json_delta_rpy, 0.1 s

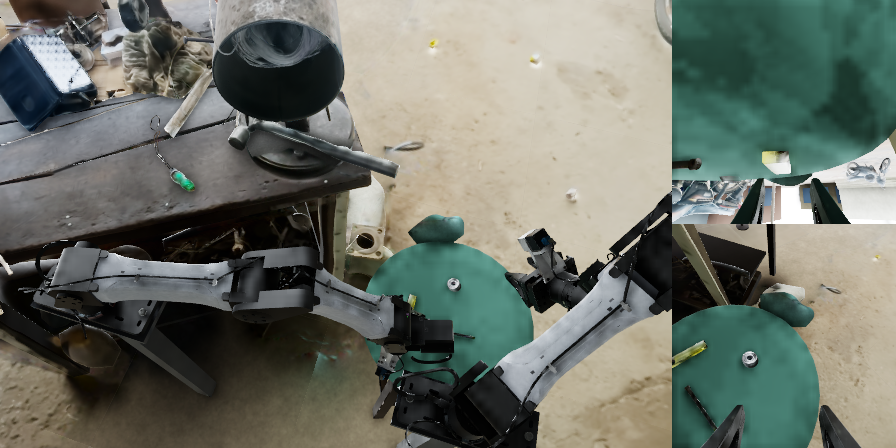R 323 -387 -102, 49 56 -67, 78 -63 5, 56. L 213 -193 -243, 54 -4 -84, 11 99 2, 33. Camera -151 -154 785, 46 14 -88, 30 -95 0

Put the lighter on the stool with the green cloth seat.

{"right": {"grip": 0.60}, "left": {"position": {"x": -1.7, "y": 3.9, "z": 9.6}, "rotation": {"roll": 0.3, "pitch": 0.0, "yaw": 0.0}, "grip": 0.36}}
